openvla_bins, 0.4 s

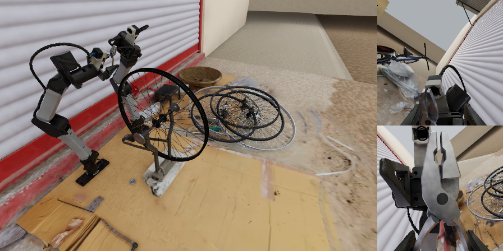R -359 -300 798, 60 -59 54, 68 73 6, 58. L -326 -354 756, -20 30 -93, -75 -66 -5, 48. Camera 887, 0 -79 -61

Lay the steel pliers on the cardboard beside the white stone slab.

117 182 119 108 151 177 46 178 163 170 145 94 94 130
